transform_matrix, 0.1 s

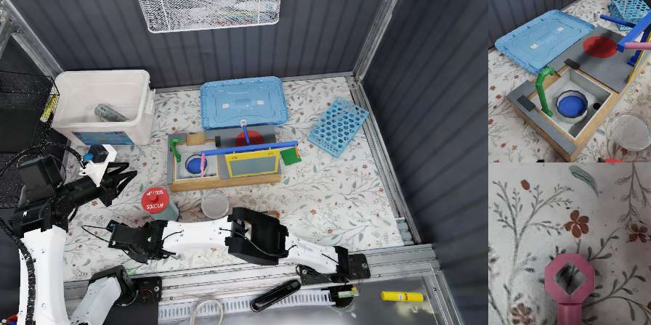R 134 261 29, 25 44 -86, 88 -48 0, 14. L 261 226 267, 58 -69 -43, -77 -64 0, 30. Camera -91 -49 923, 46 -3 -89, -10 -99 -2
right matrix: 0.413 0.877 0.247 0.134 0.757 -0.481 0.442 0.261 0.506 0.004 -0.862 0.029; gripper: 0.014
left matrix: 0.274 -0.765 0.582 0.261 -0.329 -0.644 -0.691 0.226 0.903 -0.002 -0.429 0.267; gripper: 0.030

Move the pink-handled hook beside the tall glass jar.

right matrix: 0.417 0.865 0.280 0.144 0.721 -0.502 0.478 0.274 0.553 0.002 -0.833 0.028; gripper: 0.000
left matrix: 0.274 -0.765 0.583 0.261 -0.330 -0.644 -0.690 0.227 0.903 -0.003 -0.429 0.267
